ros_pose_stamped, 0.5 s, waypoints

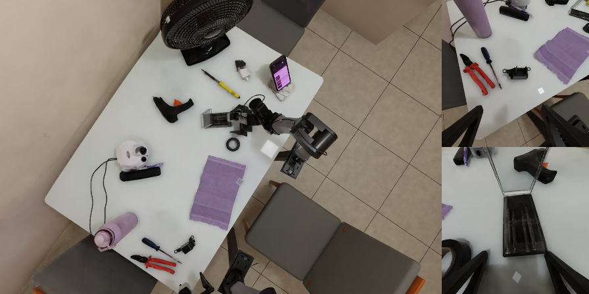R 346 -304 15, 70 39 -60, 46 -88 -3, 91. L 182 372 147, 61 -36 -71, -50 -87 1, 91. Camera 308 -123 1227, 3 -4 -100, -88 -47 0
right_pose: {position: {x: 0.3460, y: -0.3038, z: 0.0147}, orientation: {x: -0.871, y: -0.207, z: -0.428, w: 0.122}}
right_gripper: {position: 0.0913}
left_pose: {position: {x: 0.1816, y: 0.3717, z: 0.1469}, orientation: {x: 0.893, y: -0.237, z: 0.368, w: 0.105}}
left_gripper: {position: 0.0915}

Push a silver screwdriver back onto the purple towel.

right_pose: {position: {x: 0.3536, y: -0.3033, z: 0.0285}, orientation: {x: -0.852, y: -0.218, z: -0.461, w: 0.120}}
right_gripper: {position: 0.0920}
left_pose: {position: {x: 0.1811, y: 0.3715, z: 0.1468}, orientation: {x: 0.893, y: -0.236, z: 0.367, w: 0.107}}
left_gripper: {position: 0.0916}
